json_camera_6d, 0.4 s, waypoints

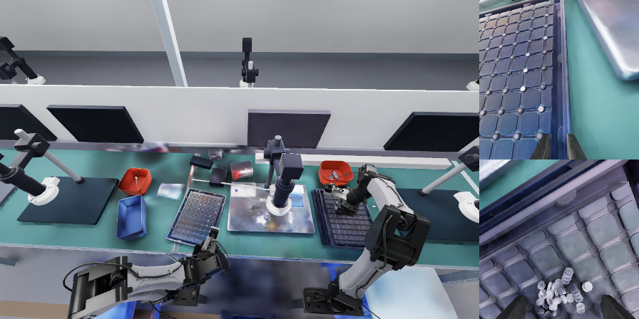R 458 214 868, -11 56 82, 53 -67 52, 64. L -124 350 831, 7 -26 96, 95 32 2, 15. Camera 890, -1 -62 -78
{"right": {"position": [0.458, 0.214, 0.868], "rotation": [-0.841, -0.495, 0.220, 0.530, -0.667, 0.524], "gripper": 0.064}, "left": {"position": [-0.124, 0.350, 0.831], "rotation": [0.313, -0.910, -0.271, 0.947, 0.321, 0.015], "gripper": 0.015}}

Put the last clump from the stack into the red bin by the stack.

{"right": {"position": [0.458, 0.215, 0.868], "rotation": [-0.842, -0.488, 0.230, 0.529, -0.663, 0.530], "gripper": 0.060}, "left": {"position": [-0.125, 0.350, 0.831], "rotation": [0.315, -0.910, -0.270, 0.946, 0.323, 0.017], "gripper": 0.000}}
